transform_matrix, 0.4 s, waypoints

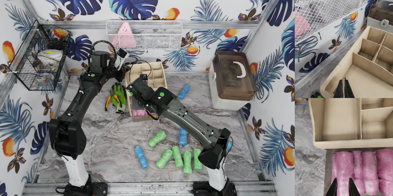R 352 44 271, 58 20 -79, 14 -98 -14, 19. L 532 113 296, 63 -64 -44, -73 -69 -4, 5. Camera -86 26 944, 56 -1 -83, -1 -100 1
right matrix: 0.801 0.143 0.582 0.352 0.031 -0.980 0.198 0.044 0.598 -0.141 -0.789 0.271; gripper: 0.019
left matrix: 0.274 -0.727 0.629 0.532 -0.342 -0.685 -0.643 0.113 0.899 -0.040 -0.436 0.296; gripper: 0.005

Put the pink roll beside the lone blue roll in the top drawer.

right matrix: 0.822 0.144 0.551 0.354 0.069 -0.985 0.156 0.046 0.565 -0.091 -0.820 0.251; gripper: 0.012
left matrix: 0.370 -0.716 0.592 0.526 -0.358 -0.698 -0.620 0.115 0.858 0.017 -0.514 0.270
